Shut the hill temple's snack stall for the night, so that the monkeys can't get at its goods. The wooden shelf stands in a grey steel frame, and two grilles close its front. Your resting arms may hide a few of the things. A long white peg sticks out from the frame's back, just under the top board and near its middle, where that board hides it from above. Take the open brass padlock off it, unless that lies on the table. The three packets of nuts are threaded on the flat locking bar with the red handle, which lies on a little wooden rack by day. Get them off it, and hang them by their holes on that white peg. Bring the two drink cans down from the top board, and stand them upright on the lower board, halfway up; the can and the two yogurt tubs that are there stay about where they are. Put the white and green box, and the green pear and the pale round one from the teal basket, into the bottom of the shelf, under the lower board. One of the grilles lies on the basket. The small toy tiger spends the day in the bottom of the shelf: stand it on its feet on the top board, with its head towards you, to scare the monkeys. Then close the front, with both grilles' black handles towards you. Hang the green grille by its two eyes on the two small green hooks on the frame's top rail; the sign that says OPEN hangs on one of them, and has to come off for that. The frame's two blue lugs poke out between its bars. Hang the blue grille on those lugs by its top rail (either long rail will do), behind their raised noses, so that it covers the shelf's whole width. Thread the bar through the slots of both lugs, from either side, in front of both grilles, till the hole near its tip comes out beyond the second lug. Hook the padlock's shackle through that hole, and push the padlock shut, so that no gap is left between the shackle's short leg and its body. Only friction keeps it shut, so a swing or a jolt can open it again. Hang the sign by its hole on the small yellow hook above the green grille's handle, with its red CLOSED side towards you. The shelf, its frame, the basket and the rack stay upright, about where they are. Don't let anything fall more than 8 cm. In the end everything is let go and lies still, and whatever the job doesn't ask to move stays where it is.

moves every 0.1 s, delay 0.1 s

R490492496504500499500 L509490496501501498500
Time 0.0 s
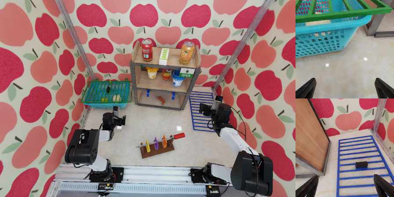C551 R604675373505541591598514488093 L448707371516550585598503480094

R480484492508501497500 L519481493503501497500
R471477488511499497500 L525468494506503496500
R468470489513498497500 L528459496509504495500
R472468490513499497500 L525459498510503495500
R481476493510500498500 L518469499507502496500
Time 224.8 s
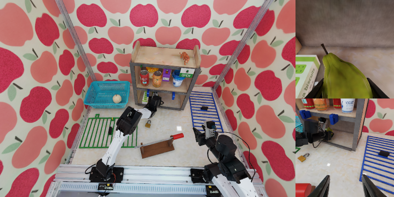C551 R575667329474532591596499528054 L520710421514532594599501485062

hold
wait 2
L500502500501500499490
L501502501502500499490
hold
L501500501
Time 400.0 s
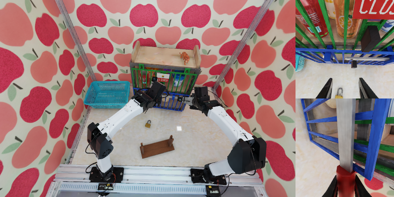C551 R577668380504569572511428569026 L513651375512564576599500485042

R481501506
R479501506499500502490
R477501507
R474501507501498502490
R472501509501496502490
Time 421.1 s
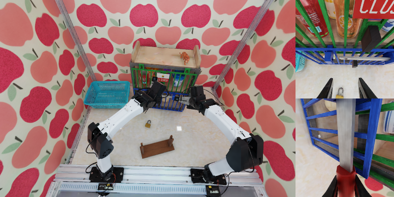C551 R572668381505570571511429569026 L512651375511564576599501485040

R492499503
R491499502501498499490
R492499502
R496499501
R498499501
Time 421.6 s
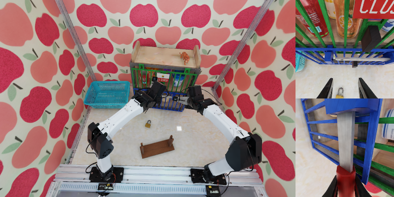C551 R570668381504570572510428569026 L512651375511564576599501485040

R498499501
R498499501
R498499501
R498499501
R498499501
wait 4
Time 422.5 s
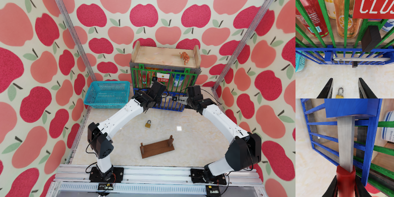C551 R569668382504569572509428569026 L512651375511564576599501485040

hold
R499499500
R497500500
R494499501500500501490
R493499502
R494499502501500502490
R494499502501500503490
R492499503501499504490
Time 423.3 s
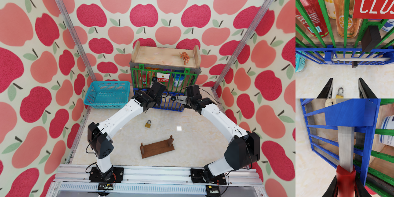C551 R567668382503569572508428569026 L512651375511564576599501485040

R489499503502498505490
R490498504502498505490
R488498504502498505490
R485499504502498505490
R485499504502498505490
R483499504502498504490
R482499504501499503490
R480500503
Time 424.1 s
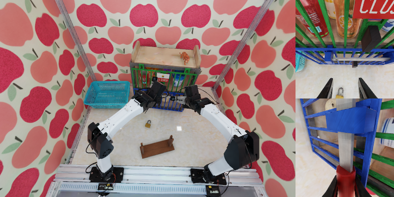C551 R566668382504569572509428569026 L512651375511564576599501485040

R482500503500499502490
R485500502
R486501502
R486501502
R486501502
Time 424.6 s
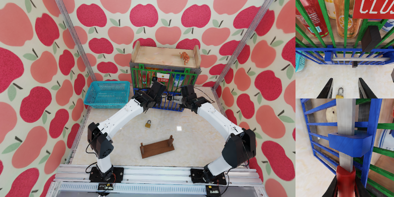C551 R561668383504569572509428569026 L512651375511564576599501485040

R488501501
R488500501
R487500501500500501490
R486500502
R487500502
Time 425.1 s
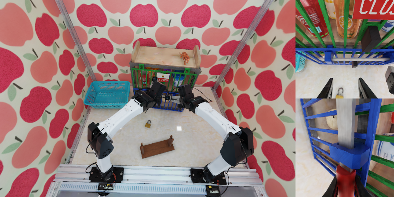C551 R557668383504569572509428569026 L512651375511564576599501485040

R488500501
R489500501
R492500501
R494500500
R496501500
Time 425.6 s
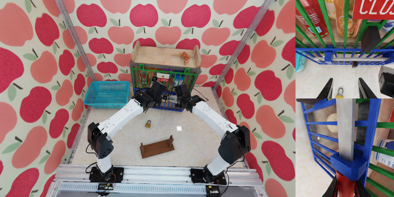C551 R554668384504569572509428569026 L512651375511564576599501485040

R496500500
R496501500
R496501500
R496501500
R496501500
R496501500
R497500500
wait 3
R501503498499500500490
R503506497497499499490
R503507496497499499514
R503506497497499499509
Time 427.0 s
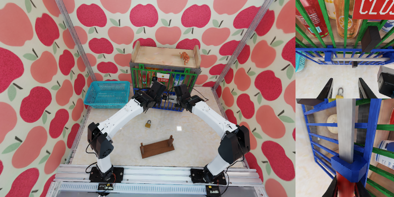C551 R554668384504569572509428569027 L512651375511564576599501485040

R503506497497499499508
R504507496497500498500
R505509495496500497500
R506509495496500497500
R506509495496500497500
R506500483496501498500
R506490472496502498500
R507491473496502498500
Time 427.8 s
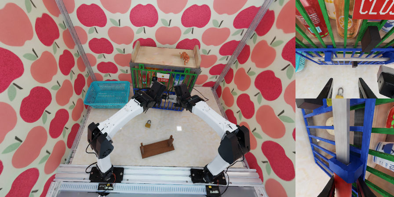C551 R552667383502569572510428569035 L512651375511564576599501485040

R508489468496502500500
R511491467496504502500
R512496467497505507500 L501505496500502499518
R513500469497506512500 L503510492501504498518
R519510467496508516500 L502522485499506498509
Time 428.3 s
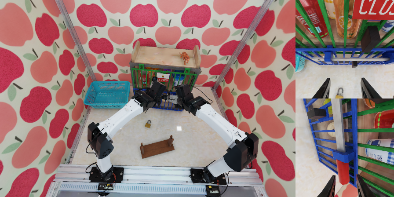C551 R551658375497566575518427566035 L513653375512564576599501484057

R521515467496510519500 L500528480499507498500
R521517467496510520500 L500527478499508498500
R520515470497510519500 L501527477499508497500
R516514475498509517500 L501523480500507497500
R514515476497508515500 L499526480499507497500
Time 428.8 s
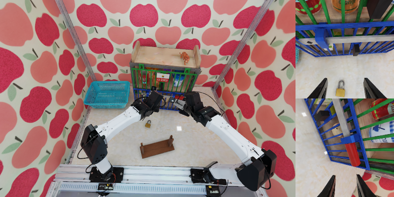C551 R556659365489564576540433562035 L511667368515569571597502478057

R514517477497507515500 L497528480499507498500
R515517476497508515500 L495531479499507498500
R513516481497506511500 L498520484500505498500
R512515481497506511500 L498519485500505498500
R513517481497506512500 L497521484500505498500
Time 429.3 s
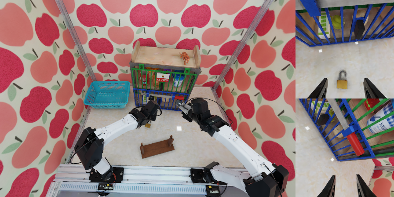C551 R559660358483559579557441557035 L508680361519572567596501472057

R516521476496507513500 L492530479498506499500
R513518481496505509500 L494523483499505499500
R512517481496506510500 L495523485498505499500
R513519480496506512500 L495524485499504499500
R515523477496507513500 L492528482498504500500
